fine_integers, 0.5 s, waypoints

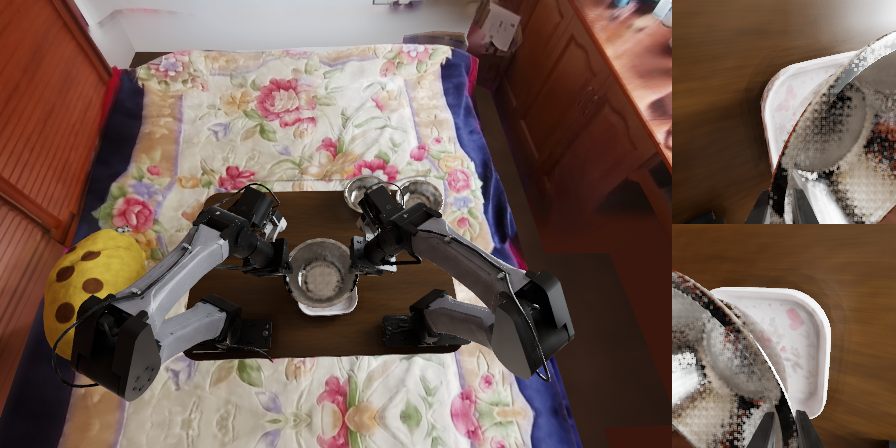R 124 -67 96, -3 44 -90, -3 -90 -44, 14. L 126 92 98, -3 -46 -89, -6 -89 46, 13. Camera -195 -5 890, 48 -2 -87, -3 -100 1
12390,-6672,9641,-26869,270,451,1405,12564,9150,9769,26626,-951,-139,1323

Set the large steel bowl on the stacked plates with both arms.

11581,-7561,10221,-26664,-18,184,976,11749,8114,10199,26509,58,-43,940
